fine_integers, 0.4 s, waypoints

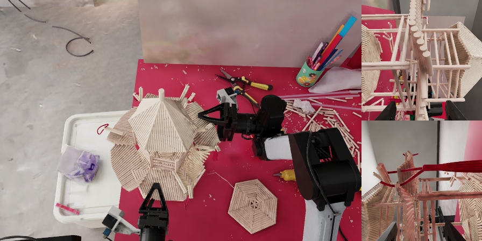R 407 -79 145, 7 100 -1, -5 -1 -100, 57. L 204 39 161, 100 -6 0, 0 -1 100, 57. Camera -14 -7 887, 50 -2 -87, -1 -100 1
40732,-7902,14526,-15785,911,-123,5669,20437,3892,16054,12504,11565,11706,5714

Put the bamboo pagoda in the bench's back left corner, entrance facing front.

40490,-8024,15803,-15753,856,-524,5564,20356,3537,16040,12629,11377,11544,5636
